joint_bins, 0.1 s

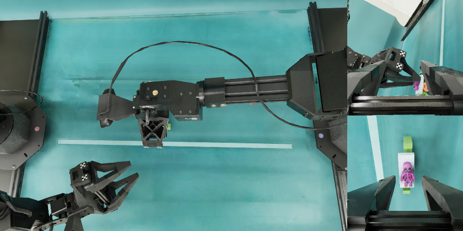R joints -2 41 -25 -1 74 0, 20 60 51, 1 0 -100, 100 -3 1, 29. L joints -51 20 49 103 85 -99, -117 114 130, 42 -91 0, -44 -20 -88, 45. Camera -137 11 692, 27 1 -96, 0 -100 -1

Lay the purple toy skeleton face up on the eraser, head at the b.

128 127 126 128 131 128 136 128 128 128 128 128 128 210
